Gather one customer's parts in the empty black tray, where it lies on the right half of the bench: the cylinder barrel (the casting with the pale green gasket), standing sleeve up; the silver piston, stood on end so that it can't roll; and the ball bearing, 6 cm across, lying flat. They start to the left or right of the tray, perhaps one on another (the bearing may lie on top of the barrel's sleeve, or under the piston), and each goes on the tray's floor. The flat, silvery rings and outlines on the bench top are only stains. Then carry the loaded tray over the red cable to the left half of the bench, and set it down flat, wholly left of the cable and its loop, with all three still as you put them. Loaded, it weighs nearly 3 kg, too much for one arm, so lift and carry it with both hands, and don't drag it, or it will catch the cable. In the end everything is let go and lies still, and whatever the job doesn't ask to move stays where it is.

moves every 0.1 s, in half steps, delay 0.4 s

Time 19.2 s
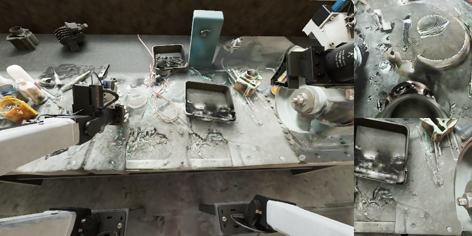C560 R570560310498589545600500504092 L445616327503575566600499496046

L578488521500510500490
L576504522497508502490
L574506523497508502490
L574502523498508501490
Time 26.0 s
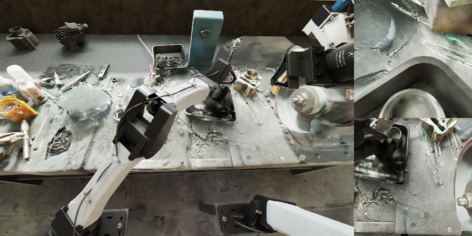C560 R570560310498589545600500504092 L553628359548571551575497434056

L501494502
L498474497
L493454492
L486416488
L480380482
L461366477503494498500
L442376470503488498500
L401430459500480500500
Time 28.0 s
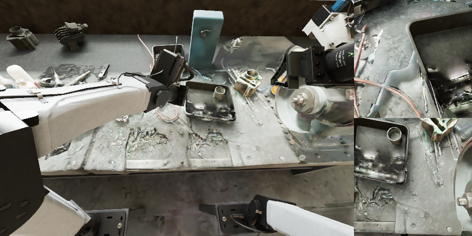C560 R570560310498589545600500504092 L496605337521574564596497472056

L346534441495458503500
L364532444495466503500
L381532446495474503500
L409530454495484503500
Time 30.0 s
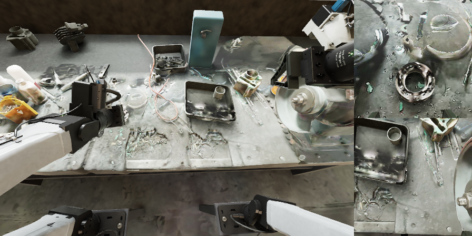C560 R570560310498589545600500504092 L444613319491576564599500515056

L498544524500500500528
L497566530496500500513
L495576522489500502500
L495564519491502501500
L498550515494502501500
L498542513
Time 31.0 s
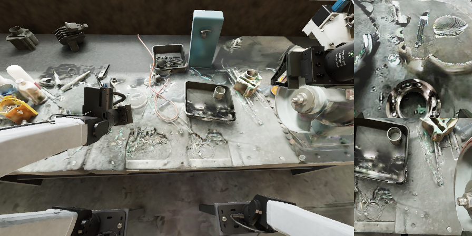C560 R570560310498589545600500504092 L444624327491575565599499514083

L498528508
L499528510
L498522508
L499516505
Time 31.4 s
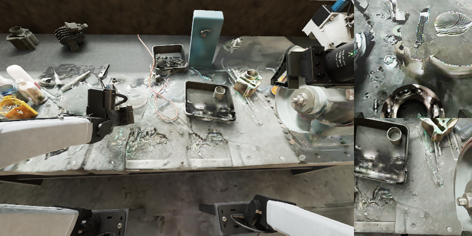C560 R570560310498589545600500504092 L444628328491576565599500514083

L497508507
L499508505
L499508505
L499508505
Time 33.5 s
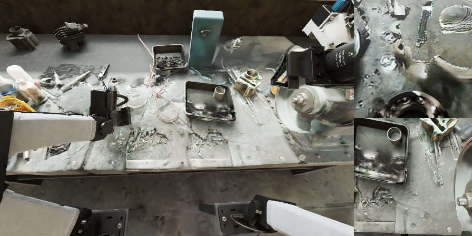C560 R570560310498589545600500504092 L443631330491577564599500514059

L502472499
L502444499
L508402502
L517360520511502498490
L547348551522500498490
L574360565526502496490
L588410557520500498490
L577446547513494499490
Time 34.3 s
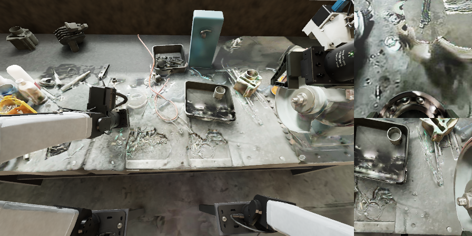C560 R570560310498589545600500504092 L443626325490584554599502514059

L572472545508492502490
L546482533507490503490
L547478535508492502490
L554472540511492503490
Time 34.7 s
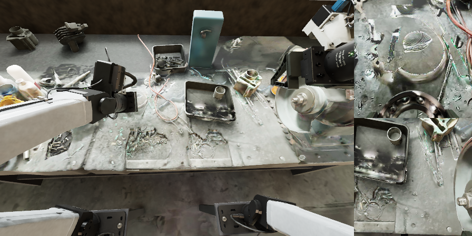C560 R570560310498589545600500504092 L458611333496579561600498509059

L572470545511494503490
L554472535508494502490
L552474536508492502490
L557472540511492503490
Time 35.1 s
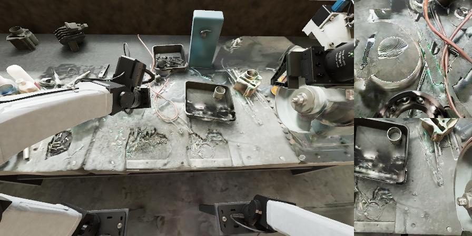C560 R570560310498589545600500504092 L468612337496580560599498510059

L573472547511492503490
L556474534510494501490
L552474536510494501490
L556472539510492501490
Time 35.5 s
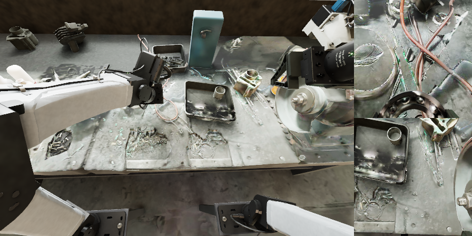C560 R570560310498589545600500504092 L479612342496580559599498510059

L575472546511494503490
L558474535511496503490
L558474535510494501490
L559474537510494501490
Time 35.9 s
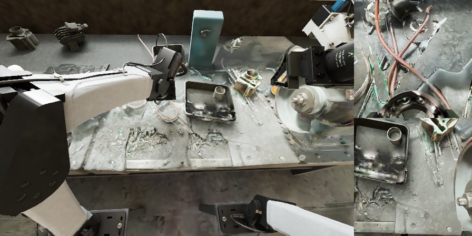C560 R570560310498589545600500504092 L489611346496581559599498510059

L573472544512494500490
L556476531511496503490
L559476532511496503490
L562474537511494503490
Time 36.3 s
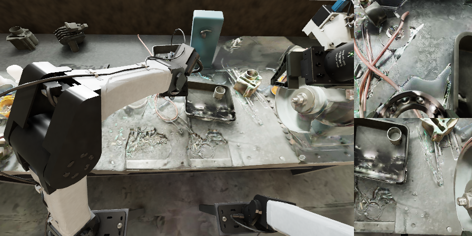C560 R570560310498589545600500504092 L500611351496581559599498510059

L576474545512494500490
L556478531512494500490
L553496529512496500490
L549512531511494503490
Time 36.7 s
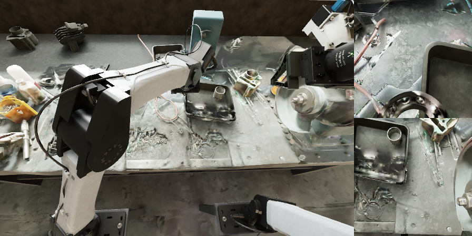C560 R570560310498589545600500504092 L511611355496581558600498509059

L546516530511494503490
L529536517509496504490
L516538511508496502490
L504534511509496504490
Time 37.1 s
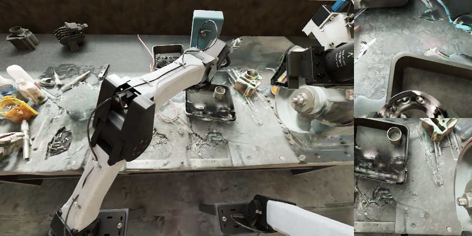C560 R570560310498589545600500504092 L521613360497581559599497510059

L496542505506496506490
L493546500503496510490
L491544496502496511490
L492534498502496508490
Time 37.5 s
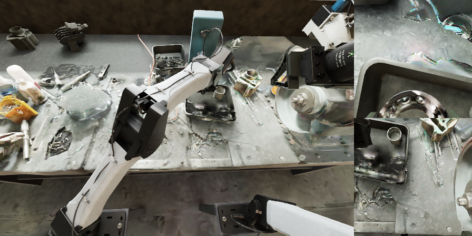C560 R570560310498589545600500504092 L527619362499579561599494510059

L493528500504496507490
L493524500504496507490
L492526498502496508490
L492528498503498510490
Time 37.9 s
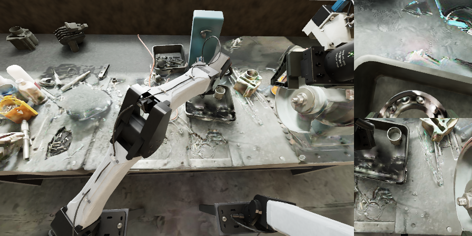C560 R570560310498589545600500504092 L527625362498580561599495510059

L492528498503498510490
L492524498503498510490
L492516498503498510490
L492510498503498510490
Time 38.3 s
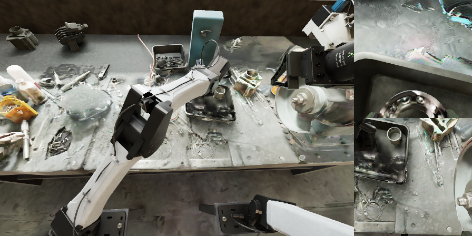C560 R570560310498589545600500504092 L527628363498579561599494510059

L492508498504498507490
L493508500504498507490
L492506498503498510490
L496498500504498507490
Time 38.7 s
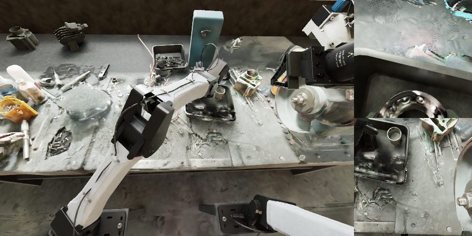C560 R570560310498589545600500504092 L527630362498580561599494510059

L497498499503498505490
hold
hold
hold
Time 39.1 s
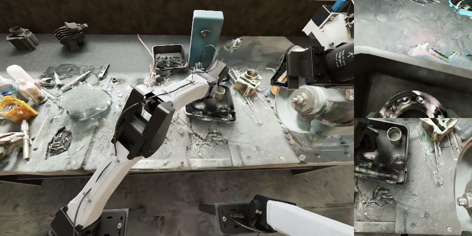C560 R570560310498589545600500504092 L526631362496579561599496511059

hold
hold
hold
hold
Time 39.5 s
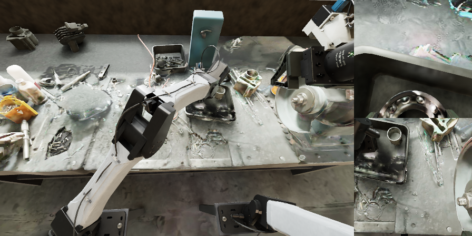C560 R570560310498589545600500504092 L526631362494578562599498512059

hold
R500500500500500500490 L501498502500500500514
R500500500500500500490 L501498502500500500509
R500500500500500500495 L502496503502500499507
L504498502
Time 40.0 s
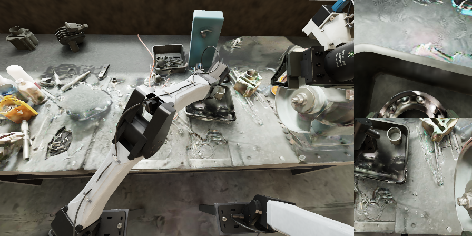C560 R570560310498589545600500504092 L526631362494578562599498512059

hold
hold
hold
hold
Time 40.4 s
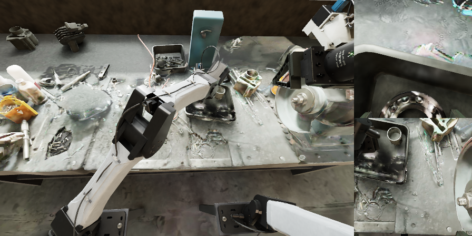C560 R570560310498589545600500504083 L525631362494578562599499512067

hold
R492510519500502500500 L501482495
R488518538500504500500 L501464490
R479536566500512500500 L501430483
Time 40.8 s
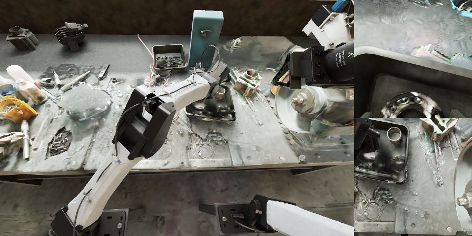C560 R570560310498589545600500504083 L526630362494578562599498512067

R474554585498520501500 L505394481
R467568604497532502500 L494362478503506493500
R467574616497540502500 L482336478503512489500
R480578622498548501500 L449346465497524488500
R495576624500554500500 L421384447489534490500
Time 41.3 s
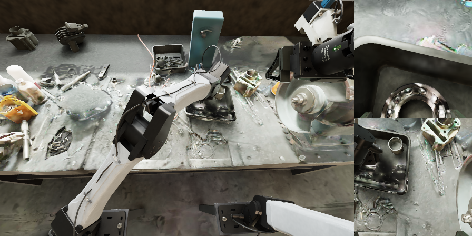C560 R566563320498587548600500502083 L525630359491581558599504511067

R536564621505558497500 L392432437480542498500
R567552619510558497500 L382460431473550502500
R594546609511554496500 L387470425472554503500
R611546603510550494500 L398466424475558501500
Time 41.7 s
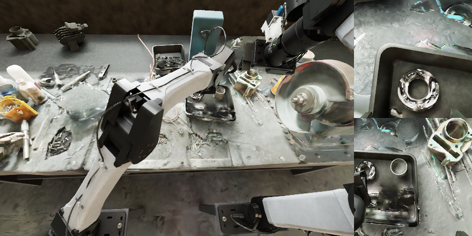C560 R561578341506589545599501485083 L521610353499581558600500502067

R608542589509542495500 L410462424479552501500
R593538581507532496500 L419464427484546500500
R572526566507524496500 L435470439487536498500
R559516555507518496500 L446476446491528496500
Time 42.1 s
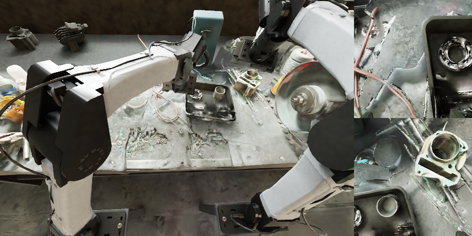C560 R571589359519588544592501460083 L500606344507589545598502481067

R537502534507512496500 L467482461494520494500
R522496522505508497500 L483486468497512495500
R514490512505506497500 L492488475497508495500
R512492512505504497500 L493488476497504495500
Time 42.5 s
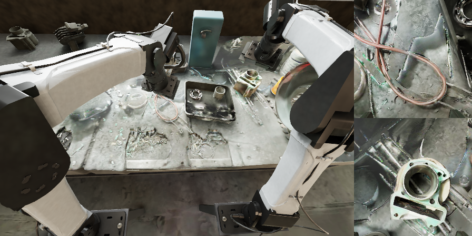C560 R584597370525587542586500448083 L488603337511592537593503464067

R512494509505504497500 L494486478497504495500
R512496509502504496500 L492486479499502494500
R510498505 L493488485499502494500
R508498505 L495492491
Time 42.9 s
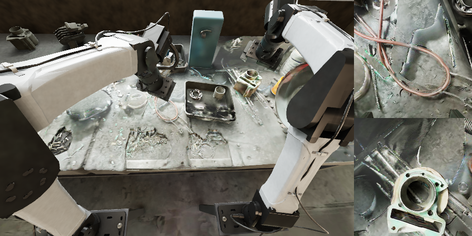C560 R585597371526587542585500447083 L487603336513593535592503460067

R504500500 L498498497
L498504497
hold
hold
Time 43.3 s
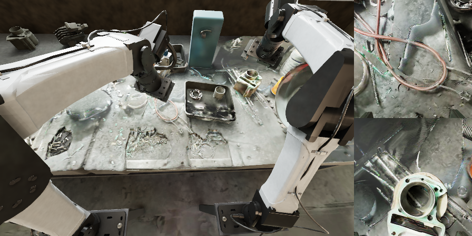C560 R586596372528586543584500446083 L486600334516592535591500459067

hold
hold
hold
R506524506
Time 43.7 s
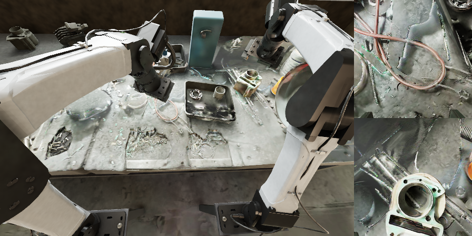C560 R587596372528586543584500445083 L486601333516593534591499459067

R512546512499500498500
R517566513495500496500
R516580504490500495500
R514578501488498496500
R511562498490498495500
R510550497492498495500
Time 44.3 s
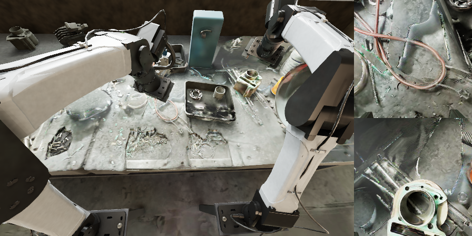C560 R588598375529584545583501445083 L486601333516593534591499459067

R508544498493498497500
R506542494492496498500
R506542494492496498500
R506538494493496497500
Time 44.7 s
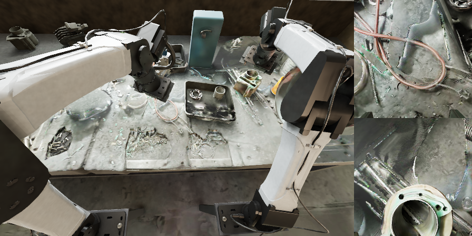C560 R590607377531585543583498444083 L486601333516593534591499459067

R504538495493496497500
R505540492493498497500
R502536492492498498500
R503530489492498498500
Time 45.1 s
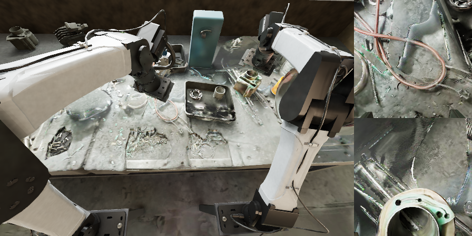C560 R591610378532585543583497444083 L486601333516593534591499459067

R501524490492496498500
R501518490495496499500
R501516490495496499500
R499518491495498499500
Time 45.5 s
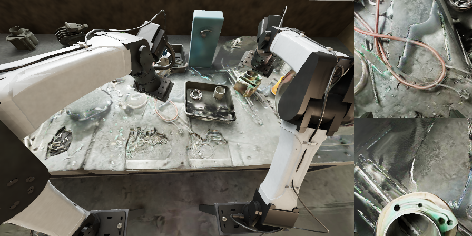C560 R592612378532585542583496444083 L486601333516593534591499459067

R498514492
R499510494
R498508497
hold
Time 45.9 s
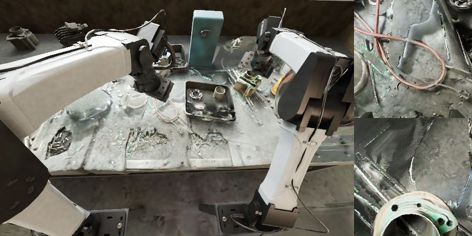C560 R592613378532585541583495444083 L486601333516593534591499459067

hold
hold
hold
R498498501500500500460
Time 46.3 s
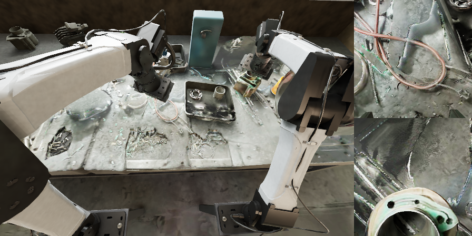C560 R592615377532586540583494445083 L486601333516593534591499459067

R498498501500500500460
R498498501500500500460
R500498500500500500460
R502498499500500500460
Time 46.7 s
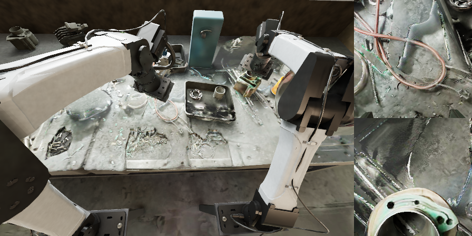C560 R592615377533586540583494445061 L486601333516593534591499459067

R502498499500500500460
hold
hold
hold
